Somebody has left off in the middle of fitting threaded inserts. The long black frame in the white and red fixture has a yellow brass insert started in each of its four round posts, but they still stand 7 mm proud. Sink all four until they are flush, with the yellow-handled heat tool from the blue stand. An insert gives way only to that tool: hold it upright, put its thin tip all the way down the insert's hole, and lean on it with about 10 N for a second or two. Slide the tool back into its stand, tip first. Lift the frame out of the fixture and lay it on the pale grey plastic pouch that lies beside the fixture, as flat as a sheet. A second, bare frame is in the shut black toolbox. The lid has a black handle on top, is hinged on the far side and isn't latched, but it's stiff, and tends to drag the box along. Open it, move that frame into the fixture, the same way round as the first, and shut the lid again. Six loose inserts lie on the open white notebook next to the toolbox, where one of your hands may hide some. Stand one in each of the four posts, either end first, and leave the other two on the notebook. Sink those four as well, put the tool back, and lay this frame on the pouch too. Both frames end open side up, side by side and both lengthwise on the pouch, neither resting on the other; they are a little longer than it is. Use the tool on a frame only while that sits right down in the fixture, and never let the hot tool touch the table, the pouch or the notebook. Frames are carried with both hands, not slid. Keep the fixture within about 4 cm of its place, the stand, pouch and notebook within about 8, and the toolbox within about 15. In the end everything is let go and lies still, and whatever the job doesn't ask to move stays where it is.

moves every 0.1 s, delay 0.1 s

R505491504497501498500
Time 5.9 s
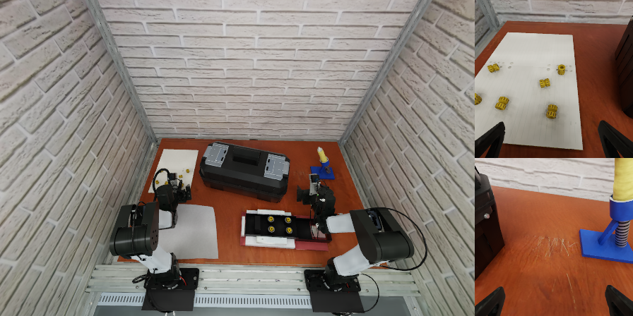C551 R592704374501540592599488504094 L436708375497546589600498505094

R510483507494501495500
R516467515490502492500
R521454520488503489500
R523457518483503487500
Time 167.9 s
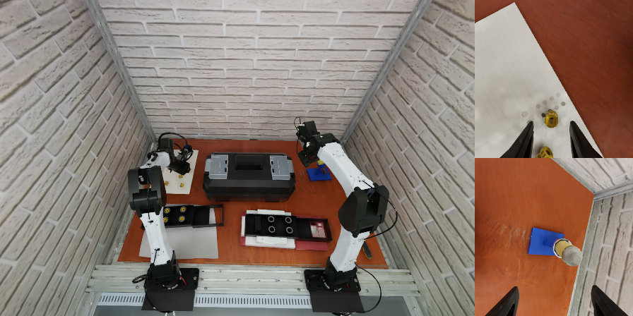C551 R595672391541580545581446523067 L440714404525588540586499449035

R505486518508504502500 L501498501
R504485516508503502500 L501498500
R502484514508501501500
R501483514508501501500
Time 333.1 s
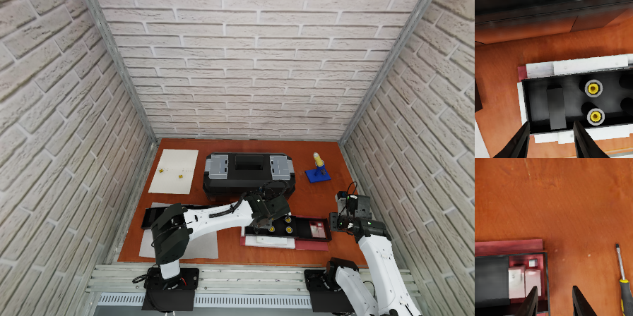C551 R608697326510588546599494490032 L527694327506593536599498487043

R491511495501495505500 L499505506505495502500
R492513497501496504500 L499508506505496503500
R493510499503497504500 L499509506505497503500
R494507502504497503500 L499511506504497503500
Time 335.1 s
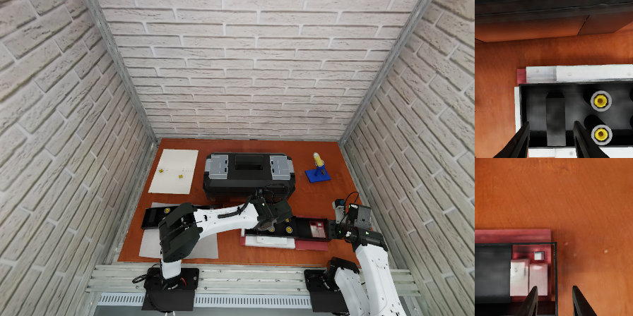C551 R605704324503588548600500494032 L528699329502592540600501494043

hold
R501509500 L501508498
R501516500 L502514497
R502520501 L502519496499499500500
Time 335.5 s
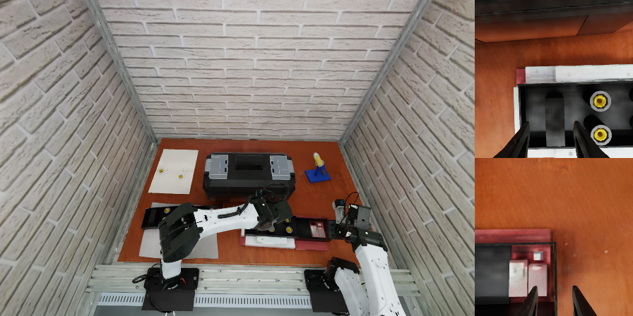C551 R605705323503588548600500494032 L528700329502592540600501494043

R502514503500499500500 L502516497
R502509505 L503512499
R501507505 L502509500
R500508503 L502509500
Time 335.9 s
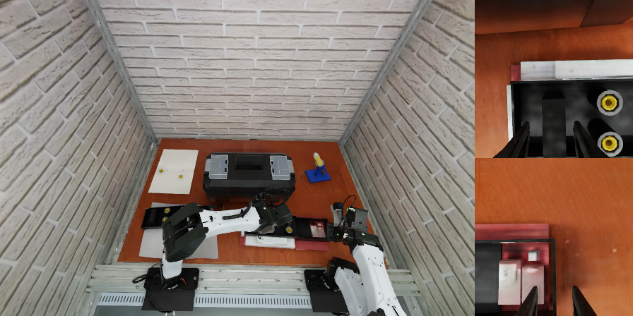C551 R606710323503588547600500494032 L528705328501592540600502494043

R500509502 L501510499
R500509502 L501511499
R501509502 L500510499
R501506502 L500508499
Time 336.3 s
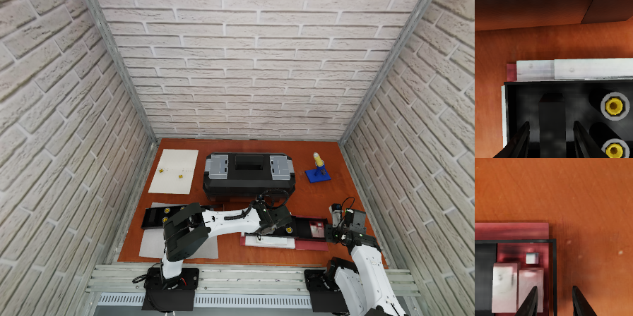C551 R606714323503588547600500495032 L529708328501592540600501494043

R501502503501500500495 L501504500
R500500503501500499495 L501502500
hold
hold
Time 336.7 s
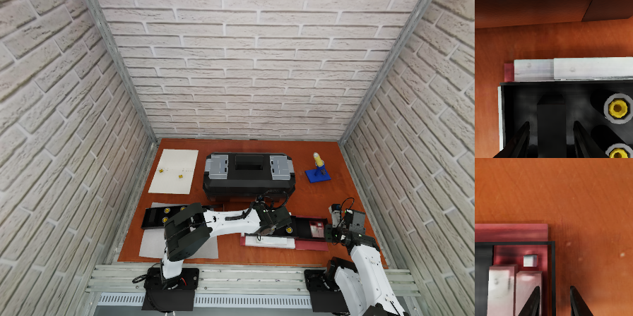C551 R606714324503588548600499495027 L529709328501592540600501494043

hold
hold
hold
hold
R500501499499501500473 L500501499500500500460
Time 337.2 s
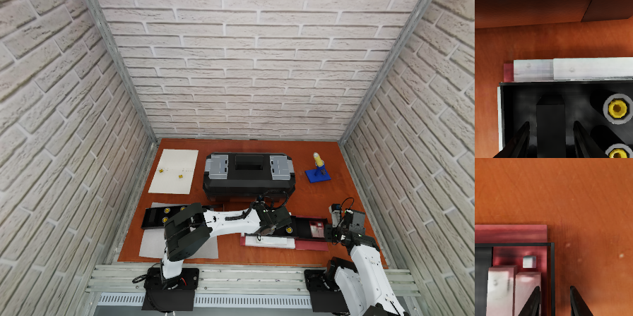C551 R606714324504588548600499495027 L529709328501592540600501494043

R500500499499501501473 L500500499500500500460
R500500499500500501490 L500500499500500500478
L499500499500500500478
L499500499500500500478
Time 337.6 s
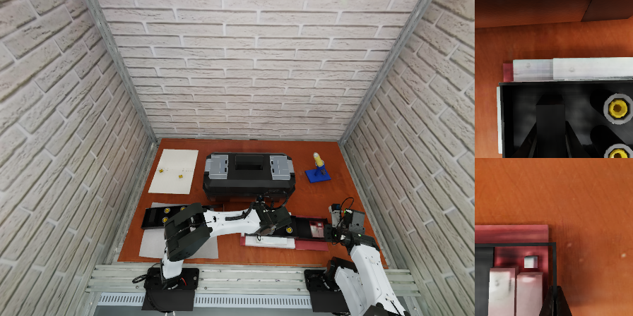C551 R606715324503588548600500494003 L529709328502592540600501495023

hold
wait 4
R500486499 L499486499
R500471499 L499471500
R496454499 L496454499
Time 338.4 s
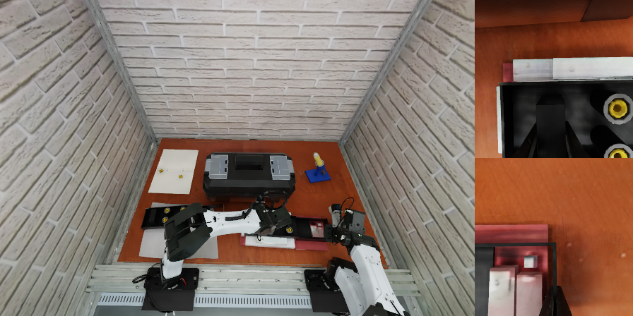C551 R606714323503588547600500494003 L529708327502592539600500495023

R492441501 L491438501
R483448500 L481446500
R473464498501500501498 L471460498
R468481496 L466476498
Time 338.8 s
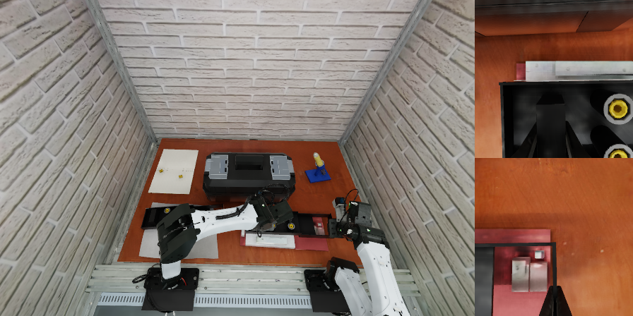C551 R603700323503589546600499496003 L526695326502592539600499496023

R469487497 L467486499501501501490
R472488498501502499498 L471489500
R474487500503502498498 L473489502503502499490
R474485502504502498498 L472489503504502498490
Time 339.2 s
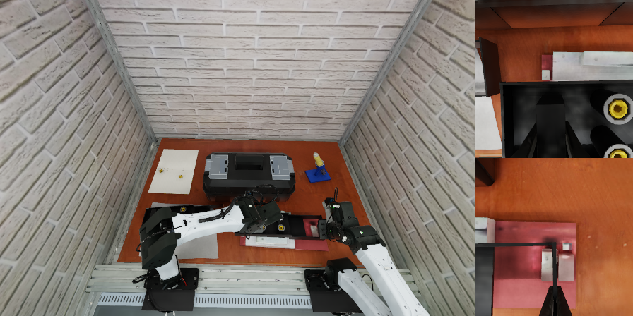C551 R593699321502590544600500497003 L516694323500593537600500498023

R472485504505502498498 L471490504504502498490
R468486504504502498498 L468490505504502498490
R466486503504502499498 L465490504504502499490
R462486502504502499498 L461490503504502499490
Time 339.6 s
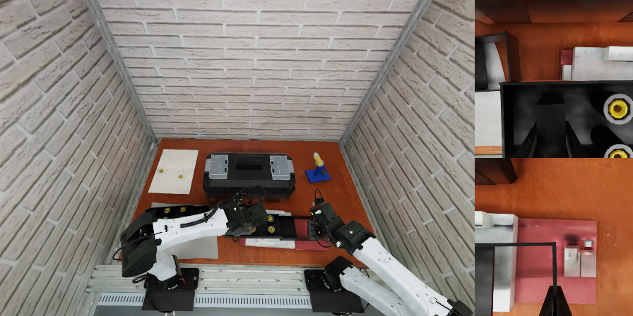C551 R583698320502590544600498498003 L506694321501593537600499499023

R460486501505502499498 L459490503504502499490
R469487502505502499498 L468490504504503499490
R469488501504502499498 L468490504504503500490
R468489500504502498498 L466490503504503499490
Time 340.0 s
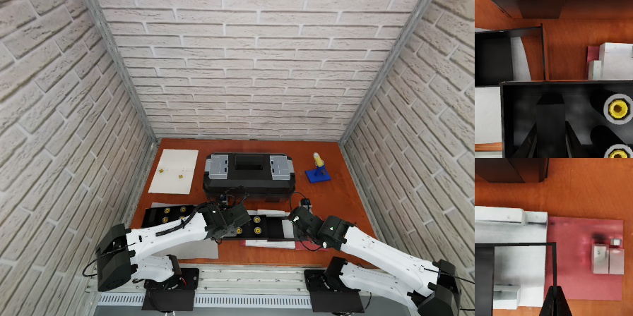C551 R570698320503590544600497500003 L493694320502593537600498500023

R462489500504502498498 L460490501504502499490
R458489500504501499498 L457490500504502499490
R459490499504502499498 L458490500504502500490
R460490499504502498498 L458491500504502500490
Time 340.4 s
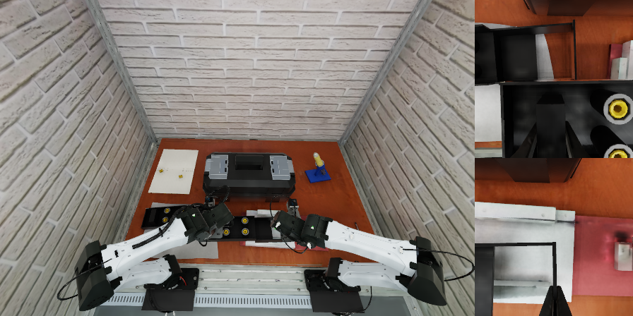C551 R556697319504589545600496501003 L478694318503593537600496501023

R459491498504502498498 L457491499503502499490
R458490499504502498498 L457492499503502499490
R469491499504502499498 L469492500503503499490
R473491499504502498498 L473492500503503499490
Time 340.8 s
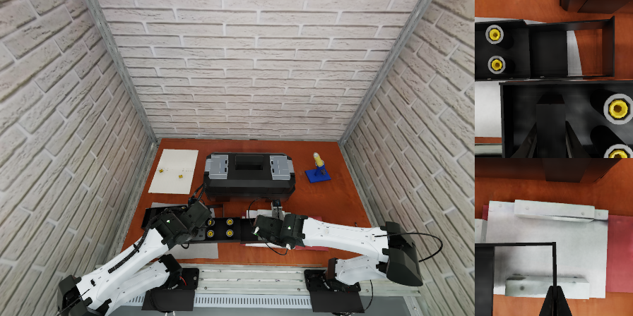C551 R541696318503589545600495502003 L463694316503593537600496503023

R475491499504502498498 L475491501504503498490
R473491499504502498498 L473492501504503498490
R474492499504502498498 L474492501504503499490
R478492499504502498498 L478492502505504499490
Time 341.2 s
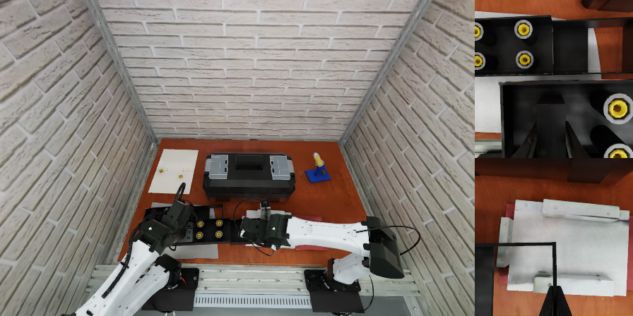C551 R533696317503589545600495503003 L455694315504593537600495503023

R479492499504502498498 L480492502505504499490
R480492499504502498498 L481492502505504499490
R481492499505503498498 L482491503505504499490
R481492499505503498498 L482491504505504499490
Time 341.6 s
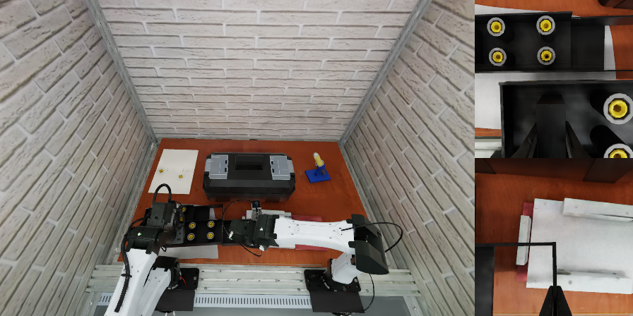C551 R525695317504590544600494504003 L448695313504593536600494504023

R481492499505502498498 L482491503506504499490
R480492500505502499498 L482491503506504499490
R480493500505502499498 L482491504506504499490
R479492500505503499498 L481491505506505499490
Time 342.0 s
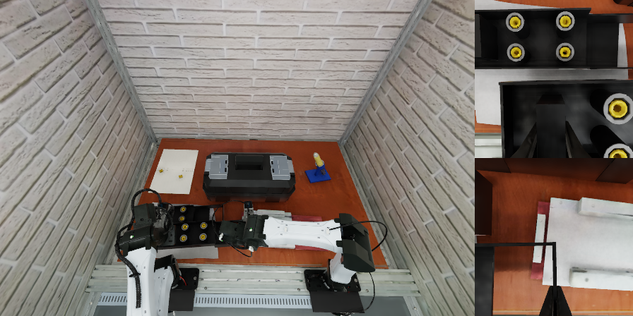C551 R518695316504590544600493505003 L441695312504593536600493505023

R477492499505503499498 L479491506506505500490
R474492499505503499498 L475490505506505500490
R471492498506503499498 L473489504506504501490
R465492498506503499498 L466487504507504502490
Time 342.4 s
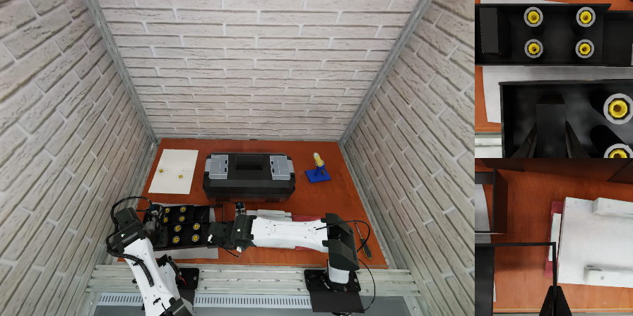C551 R510695315506590543599491506003 L432697310507594535599490506023

R461493497506503500498 L460486504508504502490
R460502498506502500498 L459494504508504503490
R462512498506502500498 L461503505508504503490
R476523499506503500498 L475515507508504503490
